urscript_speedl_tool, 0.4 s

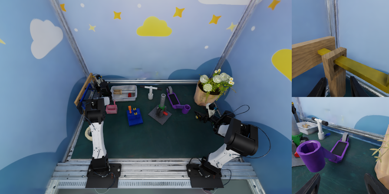R 397 733 507, -57 15 81, 81 -3 58, 70. L -408 691 768, -65 -4 76, 76 0 65, 41. Camera 870, 0 76 65, 100 0 0

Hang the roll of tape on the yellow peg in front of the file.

speedl(in_tool([0.003, -0.094, -0.016, 0.01, 0.00, -0.01]), a=5) # right
rq_move(65) # right
speedl(in_tool([-0.014, -0.003, -0.079, 0.00, -0.02, 0.01]), a=5) # left
rq_move(142) # left
